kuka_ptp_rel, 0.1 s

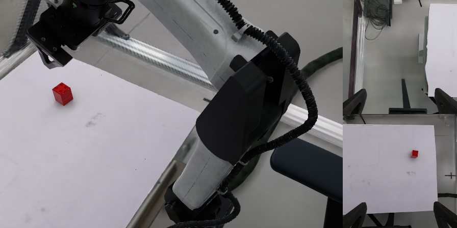R joints -14 76 97 -83 -5 -11, 275 -362 302, 48 -3 -88, -2 -100 2, 94. L joints 13 78 97 -84 6 10, 275 358 294, 44 1 -90, 3 -100 1, 94. Camera -112 -3 711, 32 -57 -75, -87 -49 1

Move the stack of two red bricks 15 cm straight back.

R: PTP_REL {A1 -0.74, A2 0.88, A3 -1.66, A4 2.28, A5 -0.21, A6 -0.41}
